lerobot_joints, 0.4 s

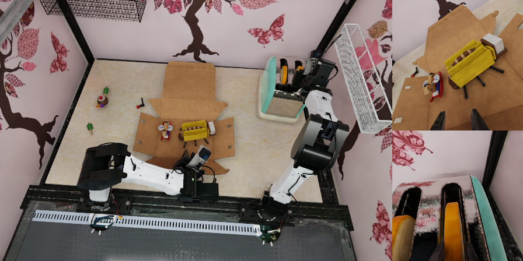R joints -19 104 80 -6 -10 -5, 521 -449 206, 86 -11 -50, -13 -99 0, 20. L joints -87 106 64 -47 -70 -55, 170 -3 120, 94 3 -33, -16 -83 -53, 27. Camera -184 -35 915, 50 1 -87, 6 -100 2
{"right_j1.pos": -18.7, "right_j2.pos": 104.1, "right_j3.pos": 79.8, "right_j4.pos": -6.0, "right_j5.pos": -9.6, "right_j6.pos": -5.4, "right_grip.pos": 22, "left_j1.pos": -86.5, "left_j2.pos": 106.0, "left_j3.pos": 63.6, "left_j4.pos": -46.8, "left_j5.pos": -70.3, "left_j6.pos": -54.9, "left_grip.pos": 30}

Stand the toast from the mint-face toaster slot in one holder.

{"right_j1.pos": -18.8, "right_j2.pos": 104.0, "right_j3.pos": 79.8, "right_j4.pos": -6.0, "right_j5.pos": -9.6, "right_j6.pos": -5.4, "right_grip.pos": 6, "left_j1.pos": -86.5, "left_j2.pos": 106.0, "left_j3.pos": 63.6, "left_j4.pos": -46.8, "left_j5.pos": -70.3, "left_j6.pos": -54.9, "left_grip.pos": 29}
